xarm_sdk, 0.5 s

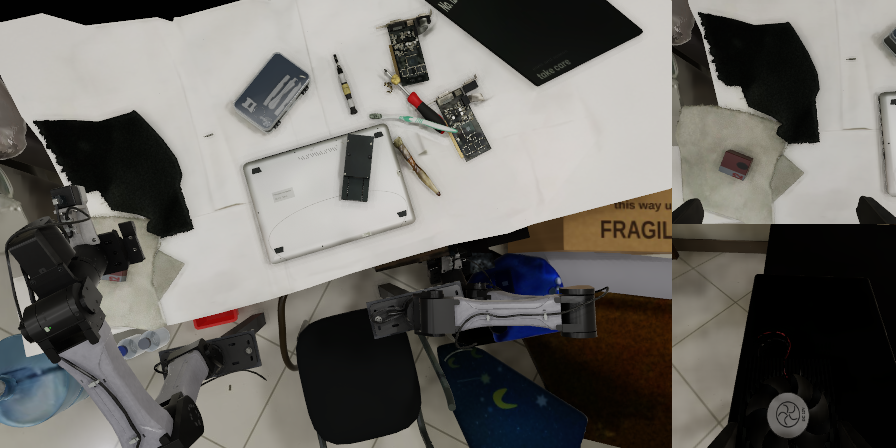R 122 -352 107, 83 1 -55, 3 -100 2, 56. L 274 281 633, 49 2 -87, 1 -100 -2, 92. Camera 144 -79 1554, 6 -2 -100, -23 -97 0
right.set_servo_cartesian([121.8, -352.4, 106.7, 178.3, -56.3, 3.0])
right.set_gripper_position(516)
left.set_servo_cartesian([273.9, 281.0, 633.3, -178.5, -29.2, -0.4])
left.set_gripper_position(850)

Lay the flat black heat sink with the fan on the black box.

right.set_servo_cartesian([123.6, -344.6, 107.4, 179.9, -56.6, 1.7])
right.set_gripper_position(370)
left.set_servo_cartesian([273.8, 281.0, 633.5, -178.5, -29.2, -0.4])
